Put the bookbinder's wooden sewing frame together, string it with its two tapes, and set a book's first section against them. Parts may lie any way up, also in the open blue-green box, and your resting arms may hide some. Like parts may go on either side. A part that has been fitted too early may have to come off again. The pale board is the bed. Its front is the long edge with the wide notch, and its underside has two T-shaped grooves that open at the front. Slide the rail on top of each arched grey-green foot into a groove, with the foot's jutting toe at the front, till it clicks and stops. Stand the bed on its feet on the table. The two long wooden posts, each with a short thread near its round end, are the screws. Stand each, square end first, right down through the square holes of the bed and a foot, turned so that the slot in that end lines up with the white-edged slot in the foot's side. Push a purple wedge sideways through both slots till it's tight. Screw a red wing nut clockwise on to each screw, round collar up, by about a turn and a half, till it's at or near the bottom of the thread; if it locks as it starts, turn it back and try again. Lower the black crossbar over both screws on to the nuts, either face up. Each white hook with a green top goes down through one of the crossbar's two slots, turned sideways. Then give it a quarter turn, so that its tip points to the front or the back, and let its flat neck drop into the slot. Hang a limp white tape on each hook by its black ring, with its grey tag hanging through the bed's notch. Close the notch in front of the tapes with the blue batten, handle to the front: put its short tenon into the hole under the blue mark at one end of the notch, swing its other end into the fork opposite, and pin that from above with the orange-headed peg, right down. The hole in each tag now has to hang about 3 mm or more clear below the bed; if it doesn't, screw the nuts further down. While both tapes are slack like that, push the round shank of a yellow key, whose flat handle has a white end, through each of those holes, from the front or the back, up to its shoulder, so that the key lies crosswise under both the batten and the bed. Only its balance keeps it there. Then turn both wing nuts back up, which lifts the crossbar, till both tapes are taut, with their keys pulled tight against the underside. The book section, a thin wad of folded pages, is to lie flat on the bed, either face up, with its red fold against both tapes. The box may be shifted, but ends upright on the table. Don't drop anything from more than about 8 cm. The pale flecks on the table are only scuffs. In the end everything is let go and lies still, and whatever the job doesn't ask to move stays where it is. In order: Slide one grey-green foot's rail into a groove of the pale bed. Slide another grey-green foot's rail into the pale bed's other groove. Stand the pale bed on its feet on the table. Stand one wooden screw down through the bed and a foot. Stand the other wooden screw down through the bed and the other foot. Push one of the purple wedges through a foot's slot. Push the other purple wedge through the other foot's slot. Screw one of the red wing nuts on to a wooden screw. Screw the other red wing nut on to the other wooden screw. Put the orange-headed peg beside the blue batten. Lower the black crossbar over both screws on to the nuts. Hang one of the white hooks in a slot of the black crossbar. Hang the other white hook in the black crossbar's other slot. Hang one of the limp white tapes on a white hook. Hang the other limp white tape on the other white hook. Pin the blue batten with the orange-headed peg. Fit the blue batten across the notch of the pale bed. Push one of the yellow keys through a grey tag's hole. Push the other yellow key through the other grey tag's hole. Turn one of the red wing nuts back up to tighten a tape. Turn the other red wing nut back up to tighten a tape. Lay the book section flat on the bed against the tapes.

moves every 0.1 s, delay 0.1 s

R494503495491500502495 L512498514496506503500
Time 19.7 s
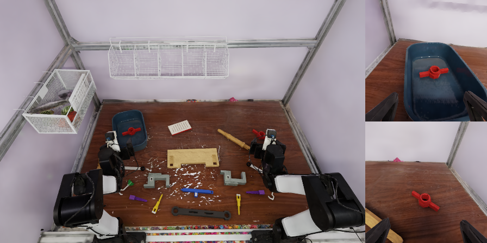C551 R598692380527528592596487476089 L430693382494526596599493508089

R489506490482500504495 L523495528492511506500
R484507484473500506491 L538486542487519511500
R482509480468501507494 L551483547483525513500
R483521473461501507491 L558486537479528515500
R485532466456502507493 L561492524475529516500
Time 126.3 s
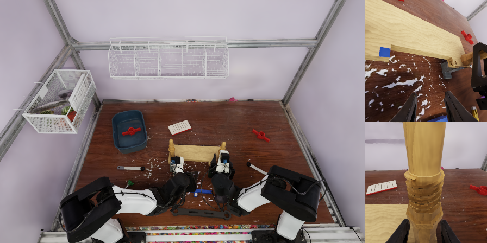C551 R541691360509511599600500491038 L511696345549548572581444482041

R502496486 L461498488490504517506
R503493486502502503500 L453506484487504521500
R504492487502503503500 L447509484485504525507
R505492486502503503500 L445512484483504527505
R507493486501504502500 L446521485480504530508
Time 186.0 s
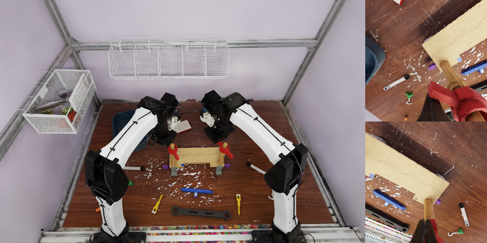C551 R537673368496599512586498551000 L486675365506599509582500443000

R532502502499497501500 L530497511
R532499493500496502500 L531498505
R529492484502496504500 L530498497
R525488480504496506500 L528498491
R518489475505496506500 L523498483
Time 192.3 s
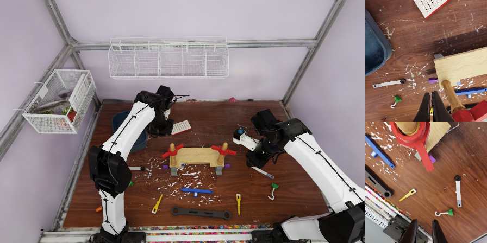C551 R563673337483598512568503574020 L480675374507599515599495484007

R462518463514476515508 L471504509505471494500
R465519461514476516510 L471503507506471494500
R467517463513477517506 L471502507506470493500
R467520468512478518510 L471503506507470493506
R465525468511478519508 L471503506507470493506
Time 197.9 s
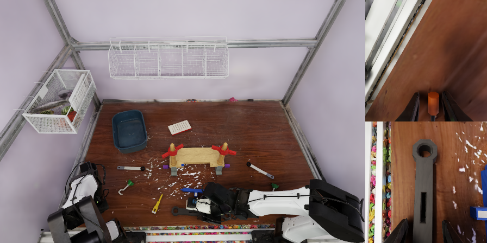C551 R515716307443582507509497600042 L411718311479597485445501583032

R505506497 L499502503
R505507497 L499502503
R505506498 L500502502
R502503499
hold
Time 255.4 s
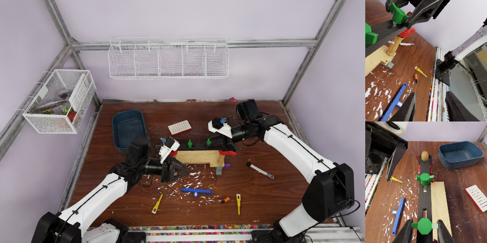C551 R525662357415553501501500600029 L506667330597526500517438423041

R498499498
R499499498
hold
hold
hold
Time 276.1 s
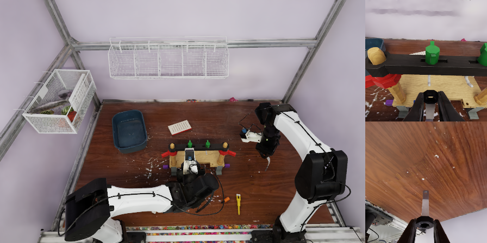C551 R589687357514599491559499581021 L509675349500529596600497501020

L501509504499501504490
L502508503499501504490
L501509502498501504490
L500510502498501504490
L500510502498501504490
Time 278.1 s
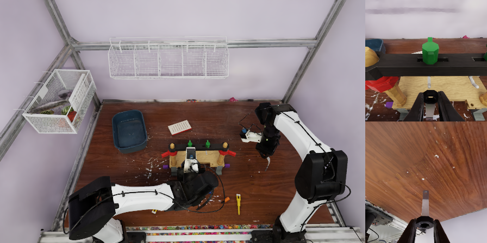C551 R589687357514599491559499581021 L510678350500531595600501499020

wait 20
L499500502499499500490
L499500505
L499500504
L500499504
L502499503
L502499502
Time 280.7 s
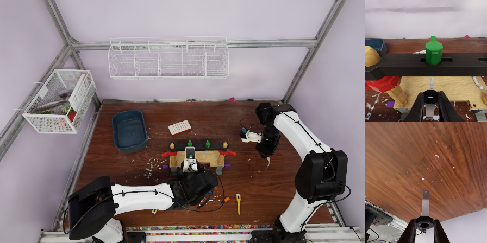C551 R589687357514599491559499581021 L509678350499531595600501500020

L502499502
L502499502
L503499502
L503498501
L503498501
L502498500
hold
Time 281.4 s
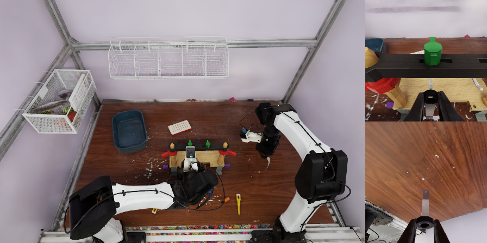C551 R589687357514599491559499581021 L509678351500532595600501500020

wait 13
L499500503499499500490
L499501506
L499502508
L498504510
L499504510501500500490
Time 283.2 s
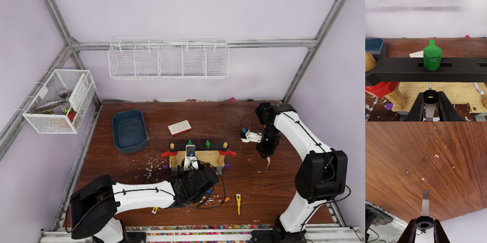C551 R589687357514599491559499581021 L509678352498533595600501501020

L500504509503501500490
L500504508504501500490
L499506507505501500490
L498505506505500500490
L498504506505500500490
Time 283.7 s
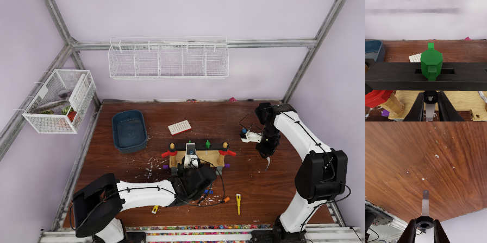C551 R589687357514599491559499581021 L510679355499529596600501500020

L497502504504500500490
L496502503
L495502501
L496503501
L495504501
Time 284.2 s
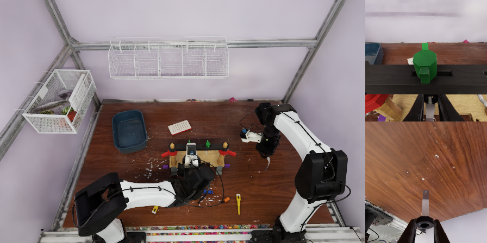C551 R589687357514599491559499581021 L511678356500526597600500499020

L495504501
L495504501
L497502500
L498501500
hold
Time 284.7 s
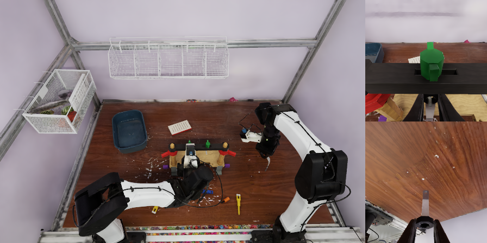C551 R589687357514599491559499581021 L510679356500526597600500500020

hold
hold
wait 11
L500501500499500500514
L500501500499500500512
L500501500500500500509
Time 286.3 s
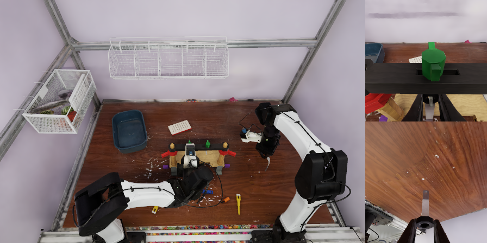C551 R589687357514599491559499581021 L509680356499526597600501500032

hold
hold
hold
R495496506506501498490 L503497495
R489493512512502496490 L504495491500501498500
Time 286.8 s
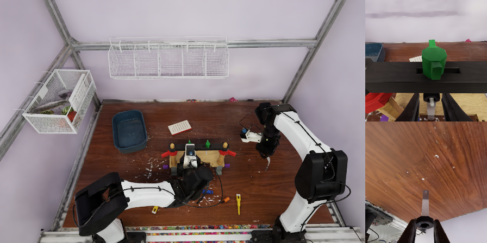C551 R589687357514599491559499581021 L509680356499526597600502501032

R485488518518503495490 L504495488
R483483521523504495490 L503493487
R484477522526506496490 L502490486
R485473523528508498490 L500487486
R484472524528508499490 L500484485
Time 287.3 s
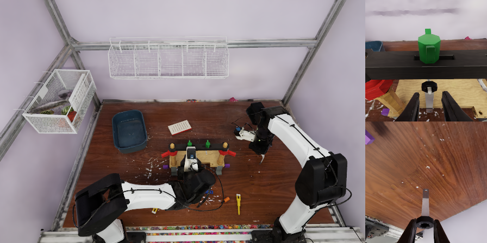C551 R582684362520597510559480578021 L510681352499527596600503500032

R484472524528509500490 L500482485
R483471523528509502490 L497477486501498499500
R482469521528509503490 L495472487501497500500
R482466520528509505490 L486461493501494502500
R481464520529509506490 L477454497501491504500
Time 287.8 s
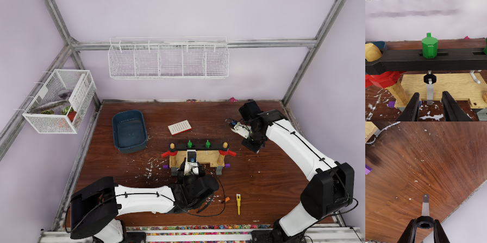C551 R575677367522592533564461566020 L509676348498527596600504501032

R481463519529510508490 L470452498500490507500
R481462517528510509490 L466452497500490508500
R481460516528510510490 L462456495500491510500
R481458515528510512490 L459458494500491511500
R481457512528510513490 L459458493500492511500
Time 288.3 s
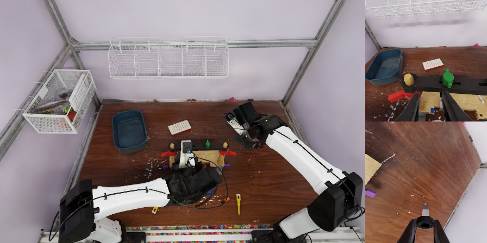C551 R567668370519582554571451550020 L500660348486527595599510511032

R481456511528510514490 L459456492500492510500
R482454509528509515490 L457456491501493510500
R483453508527509517490 L455456491501493510500
R484452507527509518490 L453460493500493509500
R484451506526509519490 L453461495499493508500
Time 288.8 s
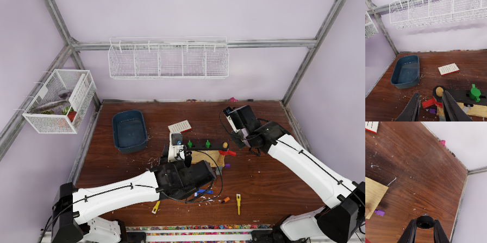C551 R560658370513570571580450534020 L488646346476526594596519519032

R484452504525509520490 L458474504496493506500
R485452502525509521490 L464485512493493503500
R487453500524509521490 L477503521489494500500
R489452499523508522490 L491515526487496496500
R491453499522508522490 L503520531488500492500
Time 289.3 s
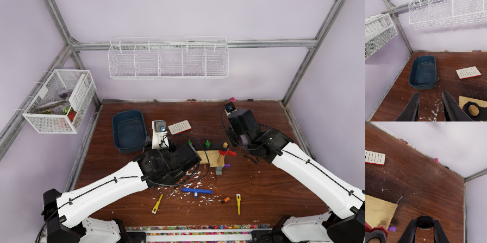C551 R553648369507556583589459520020 L474643353463532587592523530032

R493453498521508522490 L510521535490503491500
R493455497519507522490 L511517539493506489500
R494457496518507521490 L511515542495507490500
R496460495517506521490 L511512537497508492500
R497462494516506520490 L512508532499509493500
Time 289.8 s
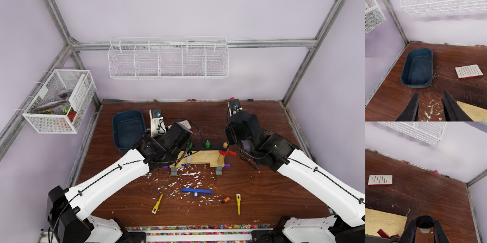C551 R549639366502544590595472511021 L474651368465544583594517530032

R499467497513505517490 L512503519500508495500
R501471499511504514490 L510499511500507496500
R502475501509504511490 L509498505500505498500
R502477501509503509490 L507499502500504499500
R502478501509503509490 L505499501500503499500
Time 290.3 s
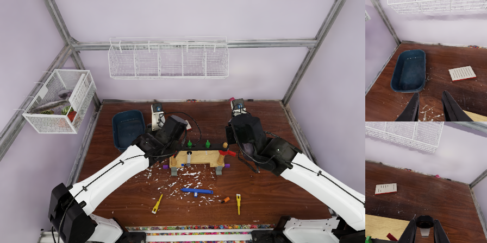C551 R549637366501541591597479508021 L476652372471545584596514525032

R502478501508502508490 L504499501
R502480500507502507490 L503499500
R501485500505501505490
R499491501503501503490
R499496501
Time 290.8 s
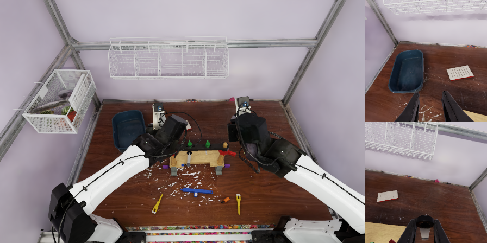C551 R550631366501534594599485505021 L477652373474546585596513523032

hold
hold
R497497497501500503490
R495494495503499506490
R493492492504499509490
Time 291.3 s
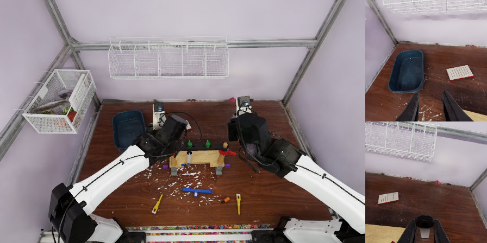C551 R548631365500533594599487505021 L477652373474546585596513523032

R494492491504499511490
R495496489503499511490
R494500489502499510490
R492503489500498510490
R491504489500497511490
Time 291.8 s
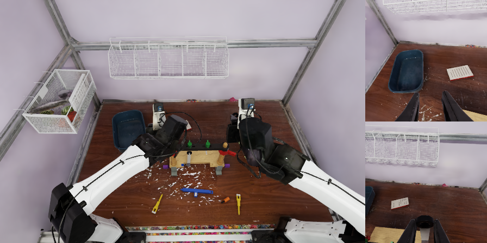C551 R545627361493527596600501507021 L477652373474546585596513523032

R490505487500497512490
R490506485499496512490
R488505484499495514490
R489505484499495515490
R487508482498495516490
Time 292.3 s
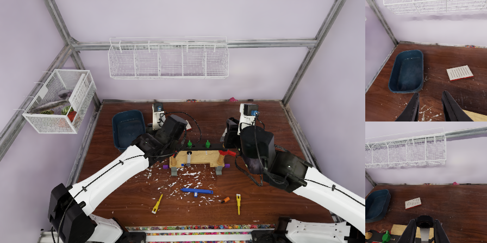C551 R541627355484525596598518512021 L477652372474546585596513523032

R485510481497494516490
R482518481495494514490
R481526482494494512490
R482535488493496506490
R483540493493499502490
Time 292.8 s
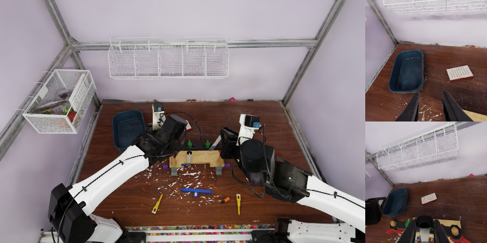C551 R534633348473525593592534518021 L477652372474546585596513523032

R485541497493501498490
R484544498494502496490
R486548498494503493490
R488548497495503493490
R490547496495504492490
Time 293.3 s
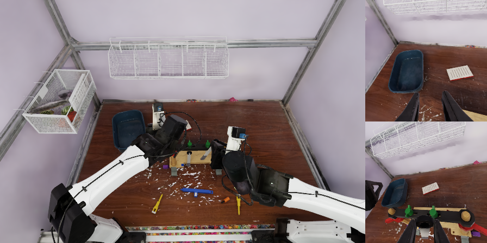C551 R528647346474533591593533515021 L477652372474546585596513523032

R493546495496504492490
R495546495497504491490
R498547495498505490490
R500547499499506486490
R502545502501507482490
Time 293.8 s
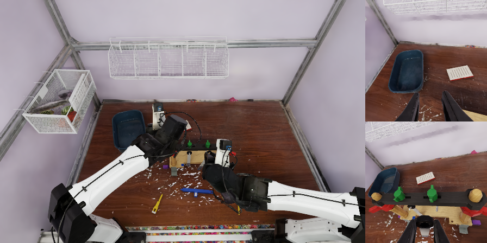C551 R524663344481538590597524510020 L477652372474546585596513523032

R506542510502508481490
R510538515503508480490
R510529518502506485490
R509522520502504488490
R509514515501503491490
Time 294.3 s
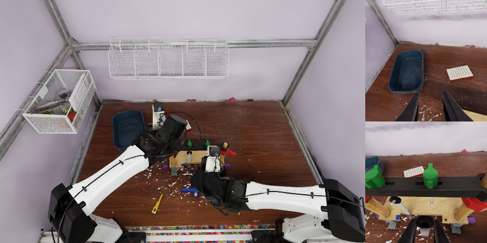C551 R524675348493539592600509504021 L477652372474546585596513523032

R507511508501502492490
R506511503500501493490
R507511502499501493490
R507511502499501492490
R507512502499501492490
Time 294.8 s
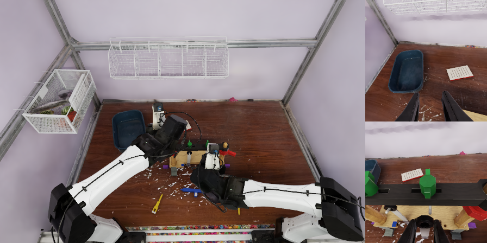C551 R524675350494538592600509503021 L477652372474546585596513523032

R507511501499500492490
R506508501499500494490
R504504500499500497490
R502501500
hold
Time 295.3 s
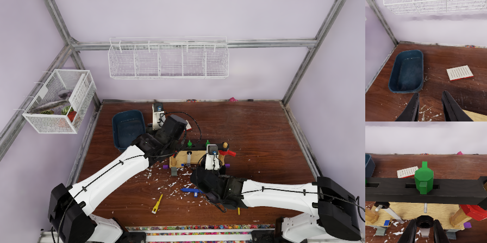C551 R526677350497539592600503503021 L477652372474546585596513523032

hold
hold
hold
hold
hold
hold
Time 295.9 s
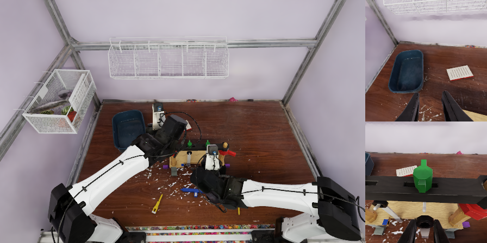C551 R526678350497539592600502503021 L477652372474546585596513523032

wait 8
R500500503
R500501505499500500490
R499502508
R496503508
R494503508
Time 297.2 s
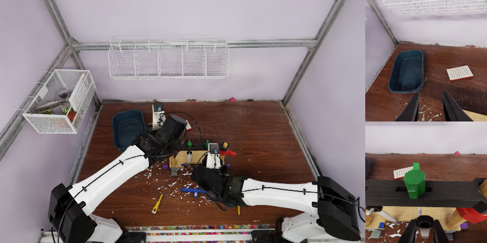C551 R528678352499539592600501500021 L477652372474546585596513523032

R492504508500498500490
R492504508502498501490
R492504508504498501490
R493505509505498501490
R495505510506499501490
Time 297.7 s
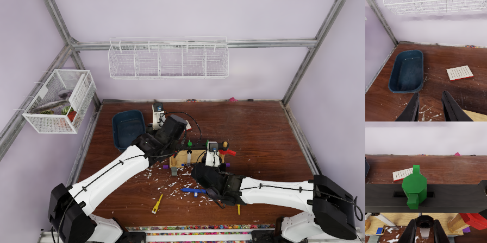C551 R527679354499537593600502501021 L477652372474546585596513523032

R496504508505499500490
R496501505503499500490
R496500502
R497500502
R498501501
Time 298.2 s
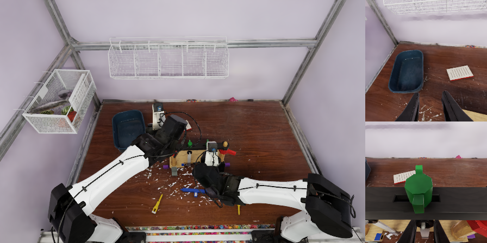C551 R526680356498534594600502501021 L477652372474546585596513523032

R498501501
R499501501
hold
hold
hold
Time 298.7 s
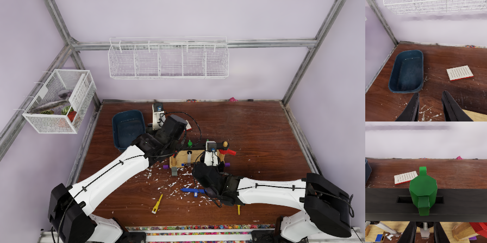C551 R526679357498533594600502502021 L477652372474546585596513523032

hold
hold
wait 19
R500501500500500500514
R500501500500500500512
R500500500500500500509
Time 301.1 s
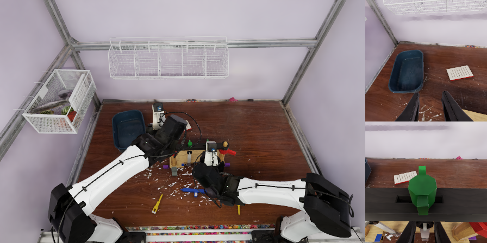C551 R526680356498534594600502502032 L477652372474546585596513523032

hold
hold
hold
R499498495
R498496490
R498494486500499501500
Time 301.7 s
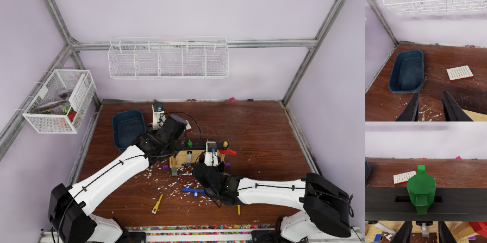C551 R526680356499534594600501501032 L477652372474546585596513523032

R498491484
R499486481
R501482480500500503500
R509479480499500504500
R515477482498501504500
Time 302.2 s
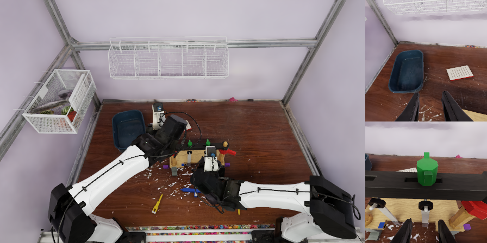C551 R526679350498535594600499503032 L477652372474546585596513523032

R532477488496502505500 L506500485502501498500
R546481492494502505500 L513500470504503495500
R552492491491502505500 L516506458504504493500
R552505488488501504500 L516509455504504492500
R544519485482500504500 L512518459503502493500
